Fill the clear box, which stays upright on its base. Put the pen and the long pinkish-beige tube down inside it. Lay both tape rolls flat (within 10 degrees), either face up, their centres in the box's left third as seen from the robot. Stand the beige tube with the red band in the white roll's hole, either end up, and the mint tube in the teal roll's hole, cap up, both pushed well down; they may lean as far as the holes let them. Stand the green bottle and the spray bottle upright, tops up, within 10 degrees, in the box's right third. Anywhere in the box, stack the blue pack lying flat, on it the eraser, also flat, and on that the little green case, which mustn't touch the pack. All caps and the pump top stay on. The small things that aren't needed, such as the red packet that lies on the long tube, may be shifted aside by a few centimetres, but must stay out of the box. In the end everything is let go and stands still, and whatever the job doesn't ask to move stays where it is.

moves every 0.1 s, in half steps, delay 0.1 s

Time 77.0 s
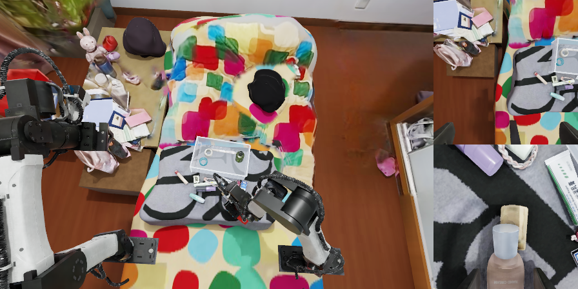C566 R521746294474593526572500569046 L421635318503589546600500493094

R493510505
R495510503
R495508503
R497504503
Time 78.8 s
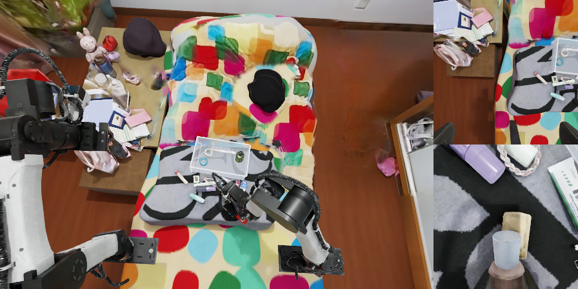C566 R519747295472592528572501570025 L421635318503589546600500493094

R468440533535500536490
R460436539539500537490
R453434547539500537490
R451444550536500532490
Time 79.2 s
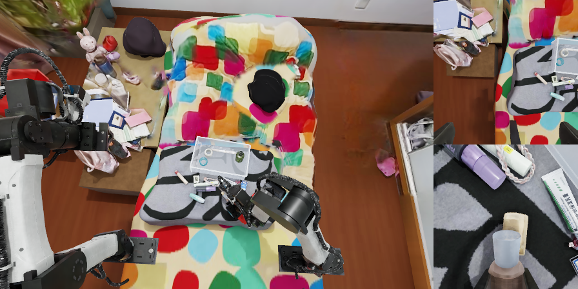C566 R518743296462585537572502570025 L421635318503589546600500493094

R459460544528500525490
R491464516512502505490
R515458495499502492490
R520424499496500486490
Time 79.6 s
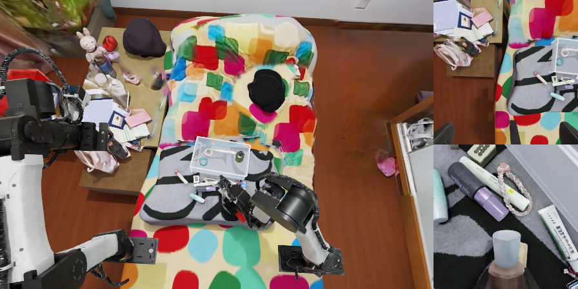C566 R515740299457580541571502570025 L421635318503589546600500493094

R517396505495498485490
R511420523487480472490
R506456538476462460490
R506486548466450457490
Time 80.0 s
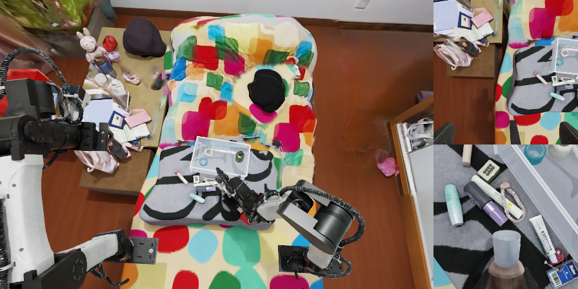C566 R512725304460584537566498575025 L421635318503589546600500493094

R512500535459442456490
R518518513451436459490
R521520500444434464490
R517512505442436475490
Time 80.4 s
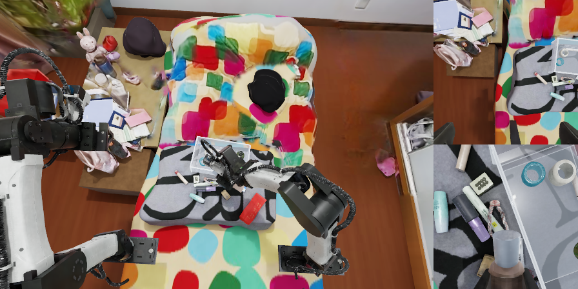C566 R508723318468594514544501590025 L421635318503589546600500493094

R512500513442440484490
R500514540454450494490
R489530560463458502490
R492572549478476504490
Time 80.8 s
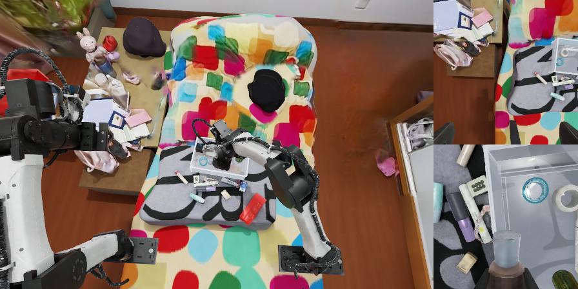C566 R503725333470595493521514597025 L421635318503589546600500493094

R496600531489490503490
R513596488486496498490
R510578482489498498490
R500538494495498503490
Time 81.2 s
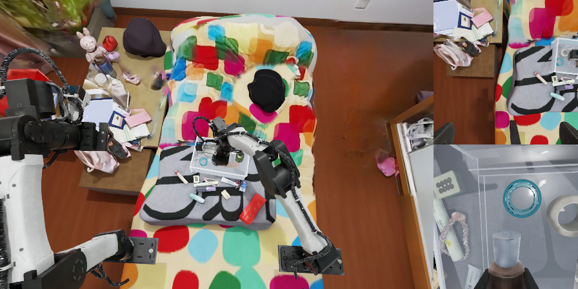C566 R505742334473595484518521596025 L421635318503589546600500493094

R493510505500500506490
R493496507502500507490
R495496506500500506490
R496496502
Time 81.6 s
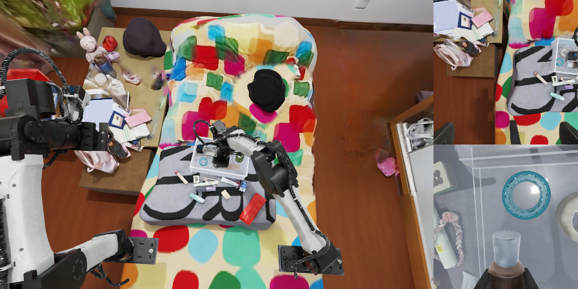C566 R505743335472595485518520596025 L421635318503589546600500493094

R496496502
R497496500
R497496500
hold
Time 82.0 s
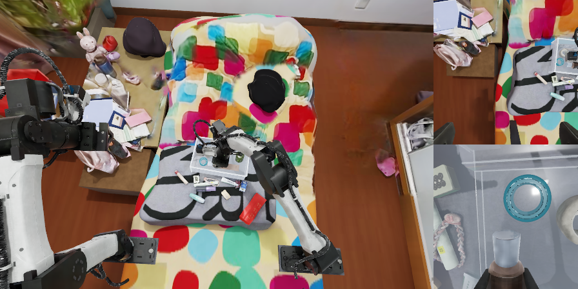C566 R504743335471594484517521596025 L421635318503589546600500493094

hold
hold
hold
R502510507
R503520508500500503490
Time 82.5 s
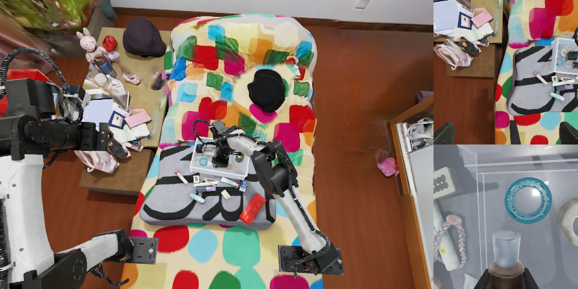C566 R504742335470594485517521596025 L421635318503589546600500493094

R506528505
R510536498
R510536495
R507530495
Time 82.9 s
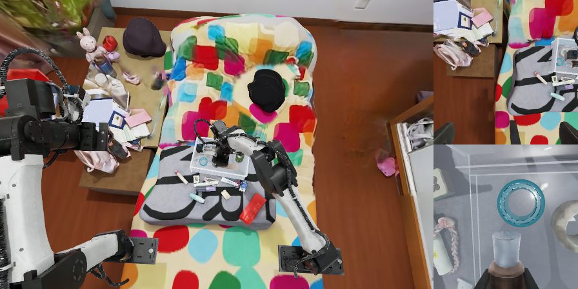C566 R504745336469594485517521596025 L421635318503589546600500493094

R505524494
R505522494
R507522493
R508520491
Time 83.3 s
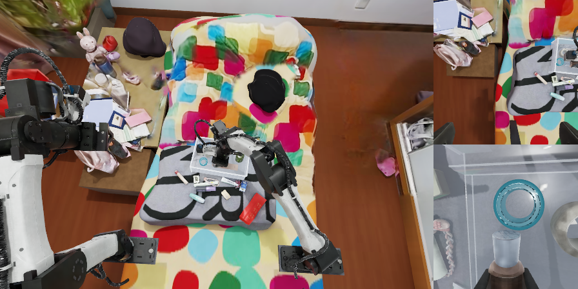C566 R504746337468594486516520597025 L421635318503589546600500493094

R508520491
R508520491
R508518491
R508516491
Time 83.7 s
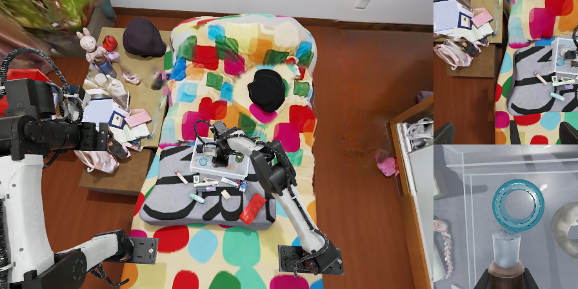C566 R504747336469594485516521596025 L421635318503589546600500493094

R507510493
R505506494
R505506494
R504504496
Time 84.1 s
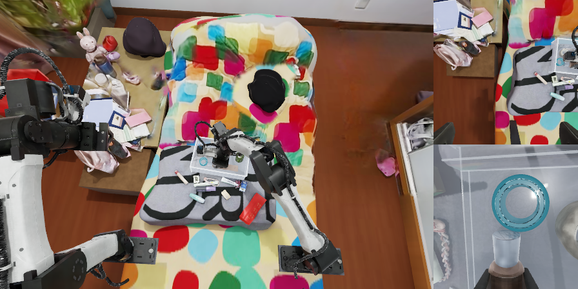C566 R504748336469594485517521596025 L421635318503589546600500493094

hold
hold
hold
R501500499499502499519
R501500499499502499519
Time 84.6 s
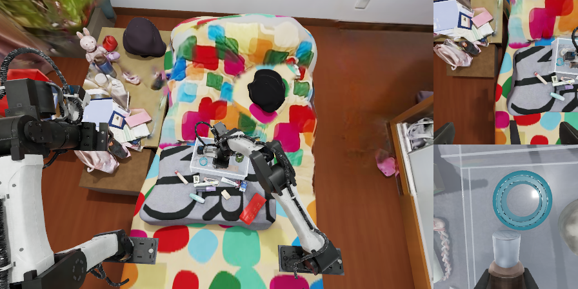C566 R504748336469594485517521596030 L421635318503589546600500493094

R501500499499502499513
hold
hold
hold
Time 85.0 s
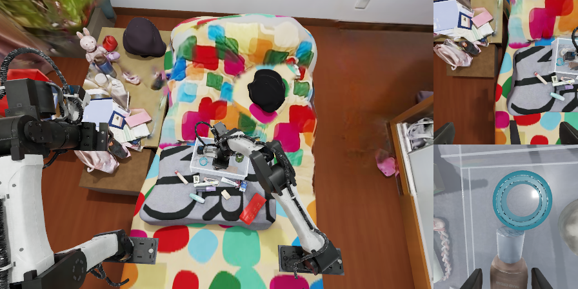C566 R504748336469594485517521596043 L421635318503589546600500493094

R499458504503502500500
R495416512504504501500
R501378511501516496500
R501336514502528491500
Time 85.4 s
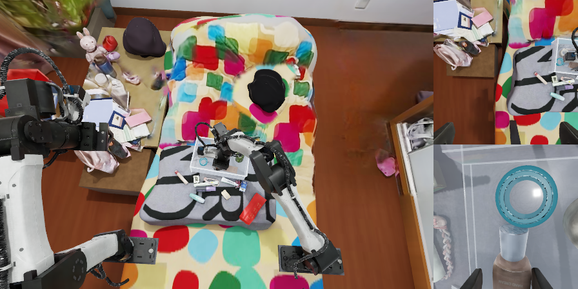C566 R505746334470594483518523595043 L421635318503589546600500493094

R506326514505550483500
R515340508507570474500
R529384491507582471500
R540422474510588471500
